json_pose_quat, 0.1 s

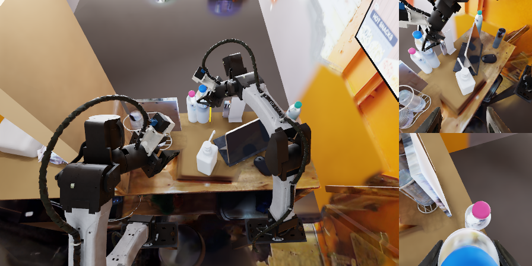R 468 16 217, 30 70 -64, 92 -39 1, 53. L 178 112 373, 50 -65 -57, -79 -61 0, 51. Camera -83 34 894, 49 0 -87, -3 -100 -2
{"right": {"position": [0.468, 0.016, 0.217], "rotation": [0.229, -0.754, -0.503, -0.354], "gripper": 0.053}, "left": {"position": [0.178, 0.112, 0.373], "rotation": [0.204, 0.795, -0.393, 0.415], "gripper": 0.051}}

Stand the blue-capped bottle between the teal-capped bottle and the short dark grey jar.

{"right": {"position": [0.444, 0.007, 0.246], "rotation": [0.229, -0.768, -0.488, -0.346], "gripper": 0.013}, "left": {"gripper": 0.052}}
